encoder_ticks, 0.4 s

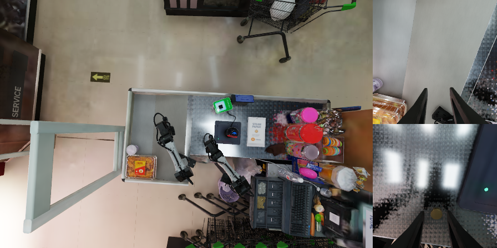R joints 59 109 66 -36 6 28, 208 80 20, 19 12 -97, 51 -86 0, 41. L joints 51 82 70 -64 4 15, 196 452 141, 20 14 -97, 57 -82 0, 40. Camera 248 322 1308, 4 1 -100, 40 -92 0
2717,3283,2803,1633,2115,2364,41,2626,2985,2846,1321,2095,2224,40

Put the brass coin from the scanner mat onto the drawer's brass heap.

2717,3291,2779,1648,2112,2359,36,2626,2985,2846,1321,2095,2224,40
